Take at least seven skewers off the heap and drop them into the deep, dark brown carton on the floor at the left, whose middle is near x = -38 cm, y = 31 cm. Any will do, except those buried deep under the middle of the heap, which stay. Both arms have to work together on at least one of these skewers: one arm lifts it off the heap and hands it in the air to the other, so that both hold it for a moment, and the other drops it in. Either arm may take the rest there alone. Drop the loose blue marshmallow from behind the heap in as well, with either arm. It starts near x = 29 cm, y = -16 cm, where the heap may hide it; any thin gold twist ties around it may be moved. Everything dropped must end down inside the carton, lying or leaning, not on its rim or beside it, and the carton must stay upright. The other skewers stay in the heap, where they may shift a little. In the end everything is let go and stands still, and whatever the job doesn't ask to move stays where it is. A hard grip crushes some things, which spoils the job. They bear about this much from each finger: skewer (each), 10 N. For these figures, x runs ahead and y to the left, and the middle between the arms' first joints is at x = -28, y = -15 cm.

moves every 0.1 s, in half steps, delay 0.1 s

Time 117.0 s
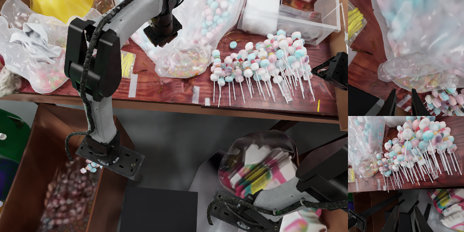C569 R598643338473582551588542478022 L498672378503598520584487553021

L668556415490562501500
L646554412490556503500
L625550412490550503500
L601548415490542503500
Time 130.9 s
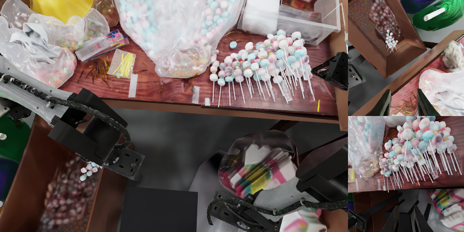C569 R598643338473582551588542478022 L397658317470595502431477569036

L495498598496564508500
L501498617497576509500
L511498635497586511500
L525500652498596513500
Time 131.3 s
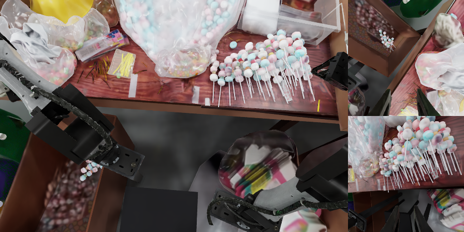C569 R598643338473582551588542478022 L398658332470595510459478588036

L543502663497604516500
L568502674497612518500
L590504679500618519500
L618508681502622520500
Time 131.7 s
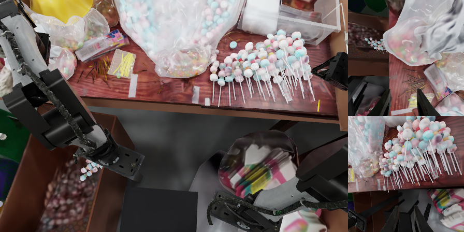C569 R598643338473582551588542478022 L407659357474594523513480597036

L644512675505626522500
L672514666507628523500
L697516652510630524500
L719518634512630525500
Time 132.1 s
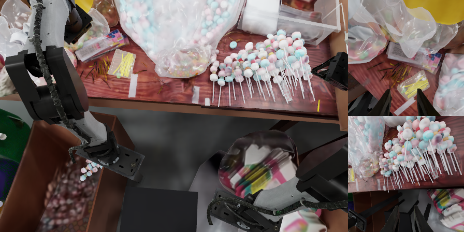C569 R598643338473582551588542478022 L431663383487592536572484567036

L739522611516628524500
L751524584518626524500
L757526555519622521500
L757526530523618518500
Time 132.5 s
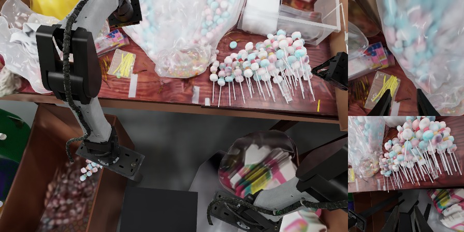C569 R598643338473582551588542478022 L470668398505590543600492505036

L754526506524612516500
L744528482523606514500
L728526465525598511500
L709524453524590509500
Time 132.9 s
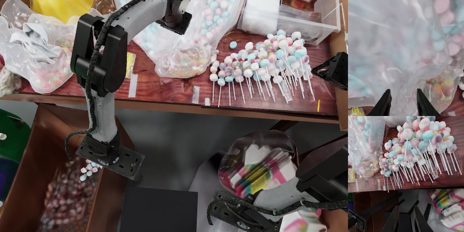C569 R598643338473582551588542478022 L510674396523588541585502447036

L684522446523580507500
L659520445520568504500
L629516451517556501500
L599512460515544500500
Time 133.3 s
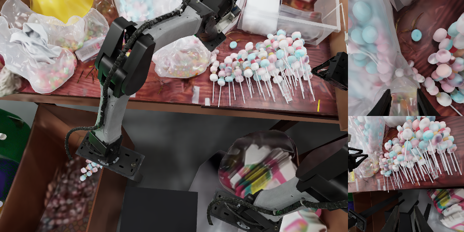C569 R598643338473582551588542478022 L537679386534587536556512418036

L569506474511530496500
L543502491509516495500
L526498502505508496500
L520500502503504495500
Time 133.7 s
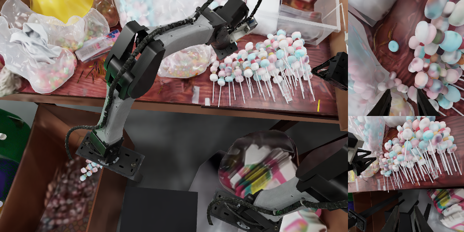C569 R598643338473582551588542478022 L546680381539586534543516411036

L517502501
L515504500
L515506500
L515506500
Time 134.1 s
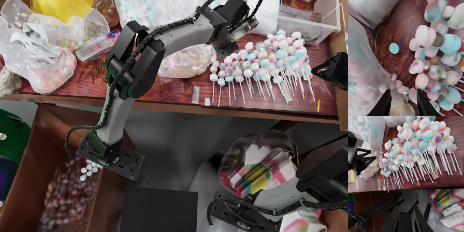C569 R598643338473582551588542478022 L547679382540585534542516411036

L510504499
L506500500
hold
hold
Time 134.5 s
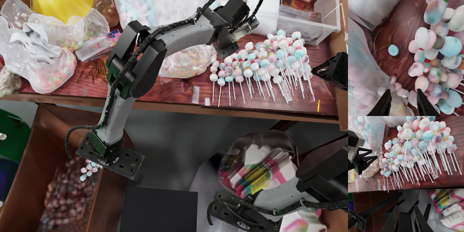C569 R598643338473582551588542478022 L548680382541585534542516411036

hold
L512508525
L521516548
L525524559
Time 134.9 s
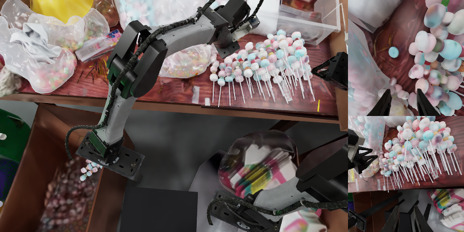C569 R598643338473582551588542478022 L550680384542584535542516411036

L509526541
L496530528496500508500
L497530518497500505500
L503530516
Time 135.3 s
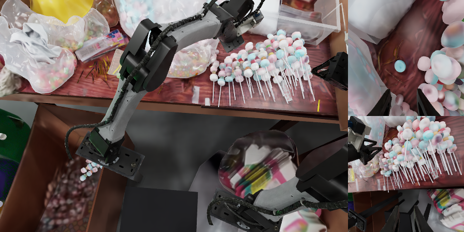C569 R598643338473582551588542478022 L554684391543583535542516411036

L500530515
L501524516
L502516518
L502512518
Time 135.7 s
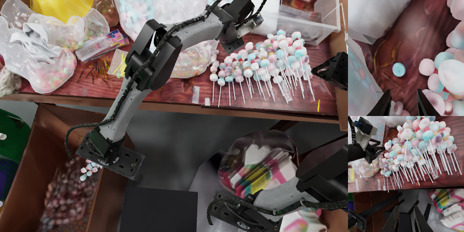C569 R598643338473582551588542478022 L555689392541585534541516410036

L502512518
L501514516
L500512515
L498508513
